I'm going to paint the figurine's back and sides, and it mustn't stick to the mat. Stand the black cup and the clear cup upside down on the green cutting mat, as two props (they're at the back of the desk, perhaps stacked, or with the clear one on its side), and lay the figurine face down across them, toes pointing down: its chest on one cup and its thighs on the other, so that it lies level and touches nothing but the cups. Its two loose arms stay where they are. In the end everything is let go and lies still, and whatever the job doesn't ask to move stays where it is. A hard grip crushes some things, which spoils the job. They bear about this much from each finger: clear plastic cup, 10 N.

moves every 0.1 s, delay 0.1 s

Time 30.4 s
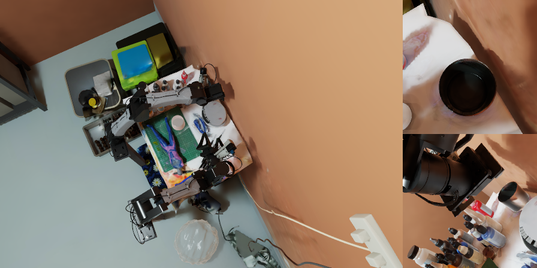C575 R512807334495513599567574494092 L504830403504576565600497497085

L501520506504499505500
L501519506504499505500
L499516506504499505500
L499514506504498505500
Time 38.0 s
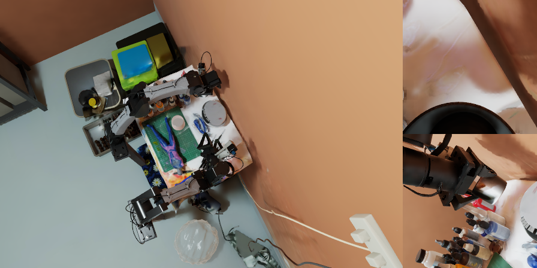C575 R511810334495516599556582489092 L503834401512594533599489494063

R503497502500500503500 L505486463474502483500
R503498502500500503500 L505483463474502483500
R503498501499501504500 L505482462474502483500
R503498501499501504500 L507479462474502483500
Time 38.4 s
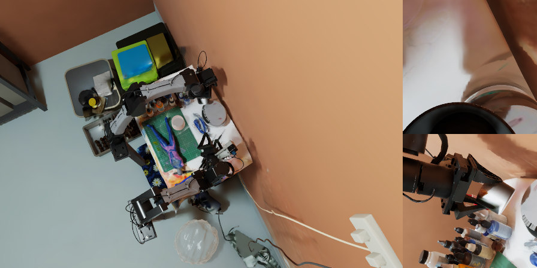C575 R511811333495517598552585488092 L504836390524597505597476497063

R503498502500501503500 L507478462473503484500
R503496502500500502500 L508476462473503484500
R503497501500500503500 L508474462473503483500
R503497501500500503500 L508472461473503483500
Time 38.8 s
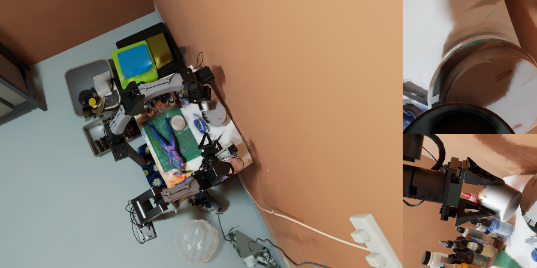C575 R511811333495517598549586487092 L506835381534592480594466503063

R503497501500500503500 L507469462473503483500
R503498501499500503500 L507467463472503484500
R503498501499500503500 L507466464472503484500
R503497501500501503500 L507464465472503484500
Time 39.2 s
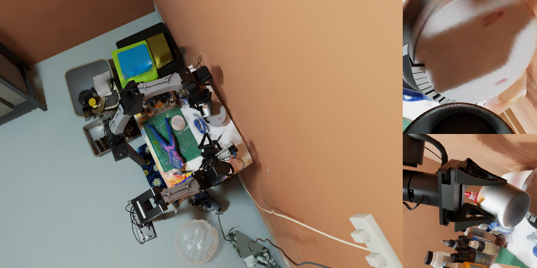C575 R511812333495519598545588486092 L508832372543579456590457511064

R503496501 L505463466472503485500
R503497501 L503466474479502488500
R503497501500500502500 L501466478481502488500
R502498501 L501467480482503488500
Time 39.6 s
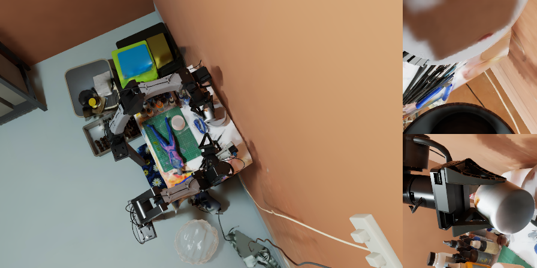C575 R511812333495519598543589485092 L510829366548566442587453518064

R502498501500500502500 L499467481482503489500
R503497501 L499470485486502490500
R503497501 L498472486487502491500
R502498501 L497473487487502492500
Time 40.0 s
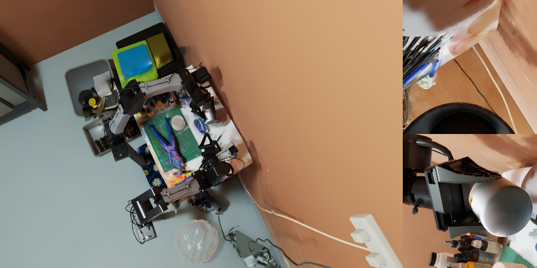C575 R511812333495519598542590485092 L511826362550554433584450523064

R502498501500500501500 L497472487487502492500
L497472488487502491500
R501500500500500502500 L497473488487502492500
L496475490489501493500
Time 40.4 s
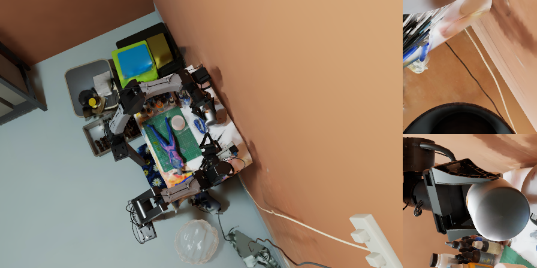C575 R512811334495519598541590485092 L512823360552545427582449527064

L496477492492501494500
L495479493494501496500
L495479494496501496500
L495480495497501496500
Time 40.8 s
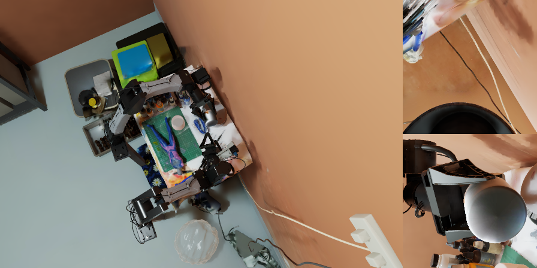C575 R512812334495519598540590485092 L512823360552542426581449528064

L495480495497500496500
L496482496498500496500
L497486497498500497500
L499493499
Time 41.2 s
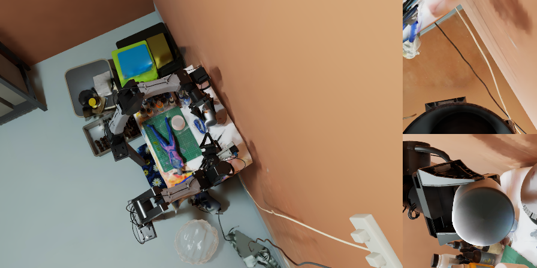C575 R512812334495519598540590485092 L511817358553538425580447529064

hold
L500503501
L501503501
L501502501
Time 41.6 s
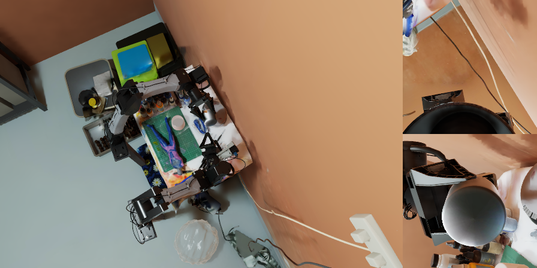C575 R512812334495519598540590485092 L511817358553538424579447530064

L500502500
L500502500
L500502500
L501502500
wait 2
R500502515499499500500
R501504530
R500505531498499500500
R500506532
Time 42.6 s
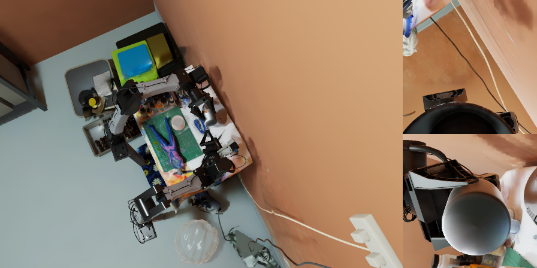C575 R511813341491519598540591486092 L511817359554538424579447530063

R503504529499502499500
R504503523
R502504521
R503503520
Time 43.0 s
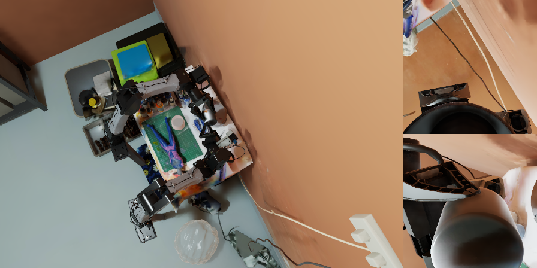C575 R511815347490520598540591486092 L511817359554538424579447530063

R503502521
R503501515
R503501513
R503500512
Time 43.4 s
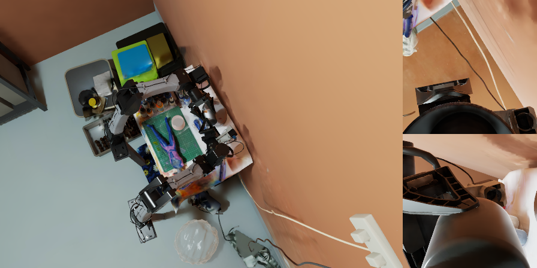C575 R510815352490520598539591485092 L511817359554538424579447530063

R502500513
R502502513
R502502513
R502501513
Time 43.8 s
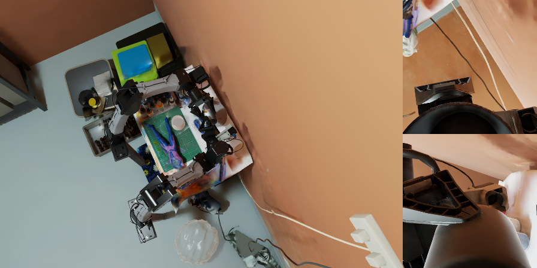C575 R510816355490520597539591485092 L511817359554538425579447530063

R502500511
R503499508
R503499506
R503499505
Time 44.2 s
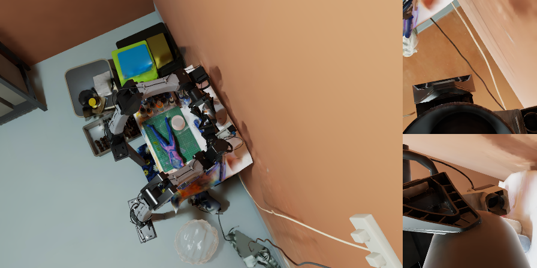C575 R510816356490520597539591485092 L511817359554538425579447530063

R503499504
R502499504
R502499504
R501500502
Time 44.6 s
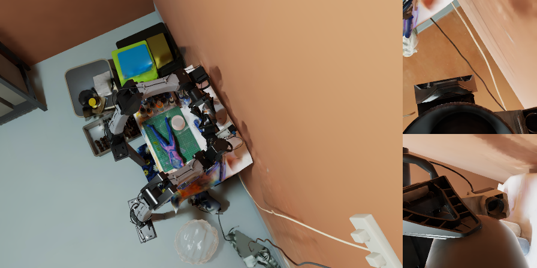C575 R510816357492520598540590485092 L511817359554538425579447530063

hold
hold
hold
hold
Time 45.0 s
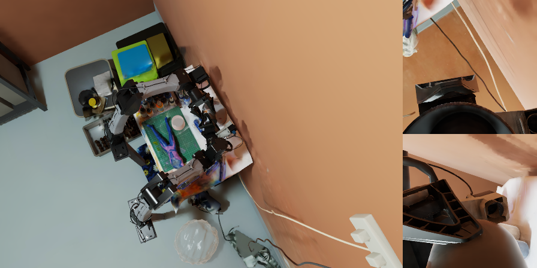C575 R511816357493520598540590484091 L511817359554538425579447530063

R500500500500499500495
R499500500500499500495
R500500500500499500490
R500500500500500500490
R500500500500500500490
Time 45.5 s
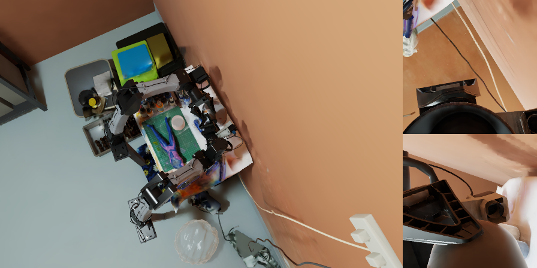C575 R511816357493520598540590484078 L511818359553538425580447530063

R500500500500500500490
R500500500500500500490
R500500500500500500490
R500500500500500500490
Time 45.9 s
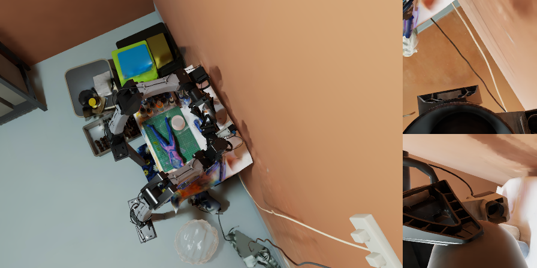C575 R511816357493520598540590484064 L511818359553538425580447530063

R500500500500500500490
R500501500500500500490
R500500500500500500495
R500500500500500500495
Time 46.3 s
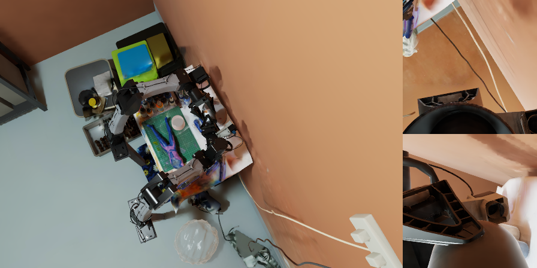C575 R511816357493520598540590484062 L511818359553538425580447530063

R500500500500500500495
R500500500500500500505
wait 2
L500500500500500500529
L500499500501500500529
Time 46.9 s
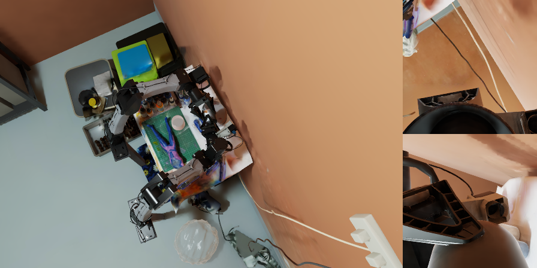C575 R511816357493520598540590484062 L511818359553538425580447530083

L500499500500500500516
hold
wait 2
R501497486 L492494512
R503495472 L484488523
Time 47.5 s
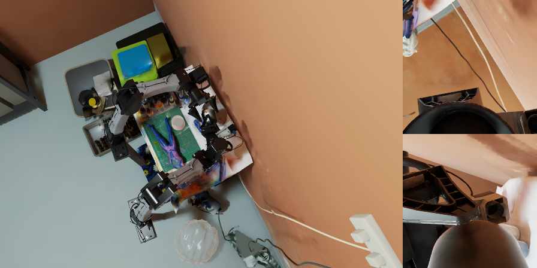C575 R511816357493520598540590484062 L510818358552539424581449530091

R500499471496501501500 L481485530504501495500
R499500472493503501500 L481484531508502489500
R494500489489504499500 L482487519514506484500
R492504503486506498500 L483491511518508481500
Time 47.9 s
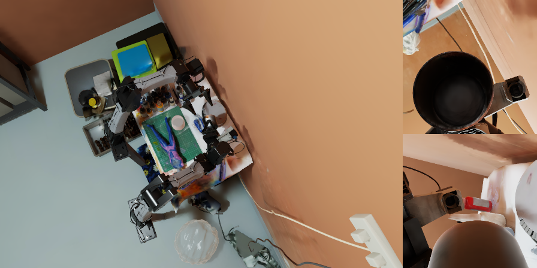C575 R511824351493533594530591470062 L503814368553541426579446527091

R493507509483507496500 L482492506522510480500
R491506515481506493500 L478490503523510481500
R491508511480505492500 L474488501524510481500
R492512506479505491500 L472487501525510481500
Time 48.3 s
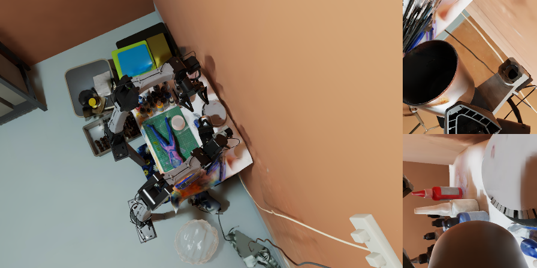C575 R504829355496555584527581448062 L498814369553546429571430507091

R491516500478504491500 L472489501525510482500
R490519497476503491500 L472491501525511482500
R489518494476501491500 L472493500525511483500
R490518491476500490500 L473494500525512483500
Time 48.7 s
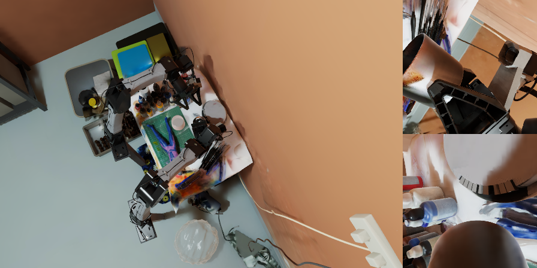C575 R499834354498573568529566430062 L491813369554552433561421488091

R489516487476498490500 L473495501525513483500
R489514485476497490500 L473496501525513484500
R489511483477496489500 L472497501525513484500
R489508481477495488500 L472498500526514485500
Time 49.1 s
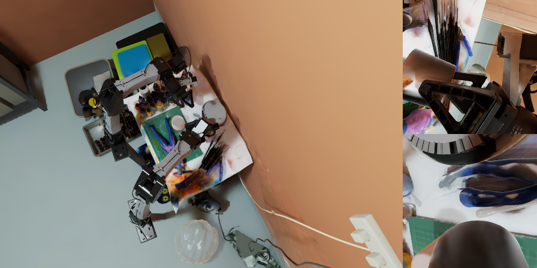C575 R491839350499589546535543417062 L484813369554558439546419464091

R490505478477494488500 L472498500526514485500
R491503478477493489500 L473499500526515485500
R492501477478492489500 L472501500526515486500
R493501477478492489500 L473502500526516487500
